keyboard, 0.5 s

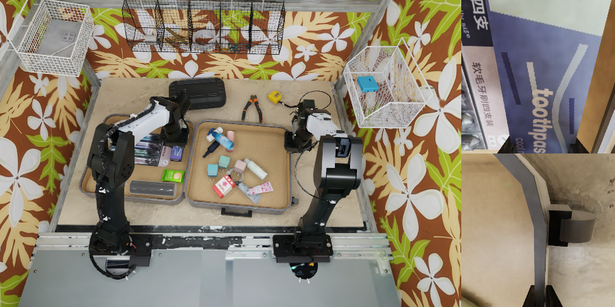R 252 906 504, -15 99 7, 98 15 -8, 9. L -190 904 519, 0 100 2, 100 0 -8, 36. Camera 958, 2 88 47, 100 -2 0

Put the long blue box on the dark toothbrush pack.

R> x4 L> f1 s1 k1 x36
